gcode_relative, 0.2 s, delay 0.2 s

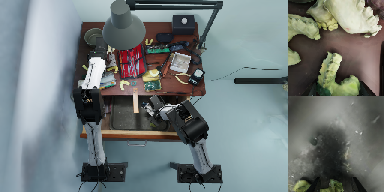R 298 -29 -137, 8 14 -99, 79 -61 -2, 45. L 586 256 15, 41 10 -91, 21 -98 -1, 60. Camera 72 25 916, 33 2 -94, 1 -100 -1

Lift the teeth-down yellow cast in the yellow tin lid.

T1 G91 G1 X2.3 Y-3.9 Z25.8 A0.9 B-1.2 C0.5 S62.8
T2 G91 G1 X0.2 Y0.8 Z-0.1 A0.0 B0.0 C0.0 S19.3
